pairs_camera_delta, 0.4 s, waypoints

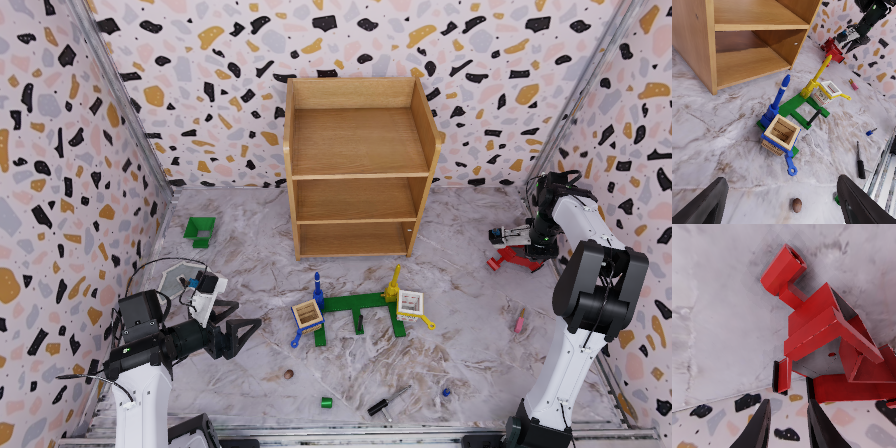R 504 75 976, 20 52 83, 19 -85 49, 26. L -181 178 746, 71 -19 68, 70 27 -66, 76. Camera 883, 2 -64 -77

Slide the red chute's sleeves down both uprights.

R: position x=+9 y=+18 z=+37 rotation rx=+0.5 ry=+0.2 rz=-0.3 grip=-1 | L: grip=+1
